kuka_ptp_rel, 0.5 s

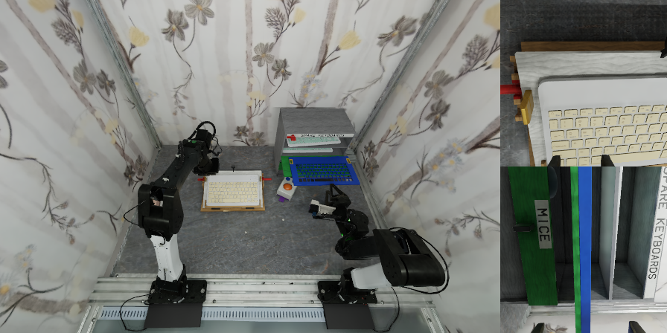R joints 0 84 6 80 -8 -90, 343 -282 169, 99 13 1, -1 0 100, 49. L joints -10 112 101 -59 5 -12, 438 221 149, 29 -12 -95, 0 -99 13, 25. Camera -107 61 878, 63 -1 -78, 0 -100 2

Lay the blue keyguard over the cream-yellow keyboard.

R: PTP_REL {A1 0.00, A2 -0.01, A3 0.00, A4 -0.18, A5 0.00, A6 0.14}
R: GRIP(49.8)
L: PTP_REL {A1 1.28, A2 -1.73, A3 -1.62, A4 0.11, A5 -2.12, A6 1.27}
